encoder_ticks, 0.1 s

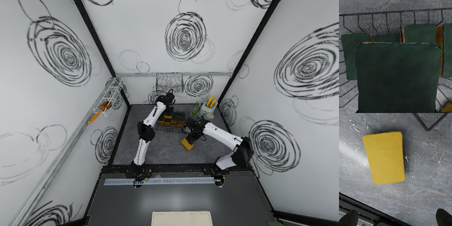R joints 41 86 72 -74 2 5, 201 -135 146, 5 -1 -100, 59 -80 4, 90. L joints -30 131 141 -82 -5 -17, 439 67 201, 32 -9 -94, -22 -98 2, 54. Camera -129 65 889, 64 -1 -77, -2 -100 0
2516,3029,2870,1205,2072,2106,90,1709,3535,3656,1115,1996,1853,54

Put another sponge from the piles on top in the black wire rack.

2528,3033,2830,1233,2048,2073,90,1716,3557,3671,1115,1977,1826,19
